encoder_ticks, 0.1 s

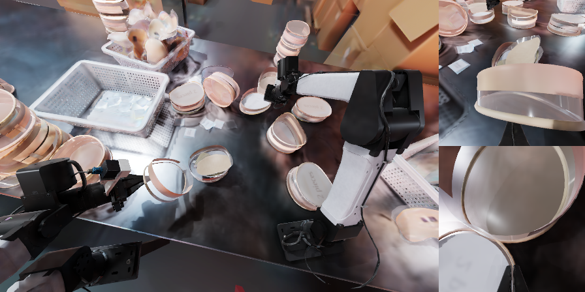R joints 1 127 92 -18 11 16, 559 -338 59, 59 -19 -78, -32 -95 -2, 4. L joints 3 55 12 -7 60 44, 198 172 105, 37 -85 -38, -92 -40 1, 0. Camera 59 10 530, 47 -12 -87, -12 -99 7
2054,3491,3091,1847,2177,2227,4,2077,2669,2187,1973,2728,2543,0

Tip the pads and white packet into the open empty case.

2056,3520,3082,1866,2183,2224,0,2077,2669,2187,1973,2728,2543,0
